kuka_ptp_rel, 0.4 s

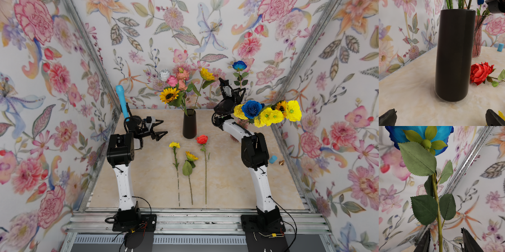R joints 21 138 114 61 65 -67, 598 -238 332, 64 -72 26, -72 -45 52, 38. L joints 8 135 72 64 77 -3, 503 211 112, 37 -93 0, -93 -37 2, 93. Camera -117 55 881, 63 -1 -77, 0 -100 1

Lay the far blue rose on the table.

R: PTP_REL {A1 -0.49, A2 0.70, A3 1.39, A4 -1.23, A5 -0.46, A6 0.30}
R: GRIP(31.9)
L: GRIP(93.4)
